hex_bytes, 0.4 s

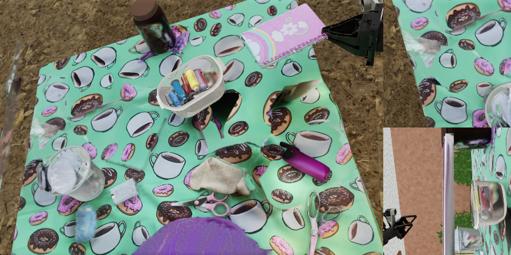R 82 602 531, -93 0 37, -1 100 -3, 5. L -593 414 390, 8 88 46, 98 1 -18, 93. Camera 724, -26 82 50, 95 30 0

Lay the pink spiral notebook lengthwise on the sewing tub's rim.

6177F9C587D474D7DEFFF800800800800800800000
